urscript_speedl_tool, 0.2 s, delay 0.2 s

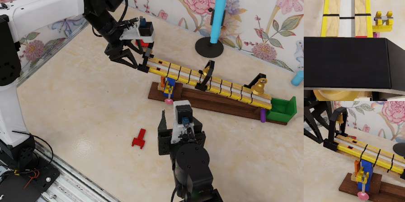R 53 522 304, -10 13 99, 99 -1 11, 52. L -50 549 521, 58 80 -14, -24 1 -97, 59. Camera 714, -1 83 55, 100 1 0

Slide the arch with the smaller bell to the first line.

speedl(in_tool([0.000, 0.000, 0.000, 0.00, 0.00, 0.00]), a=5) # right
rq_move(110) # right
speedl(in_tool([0.041, -0.012, 0.010, 0.06, 0.03, 0.05]), a=5) # left
rq_move(92) # left
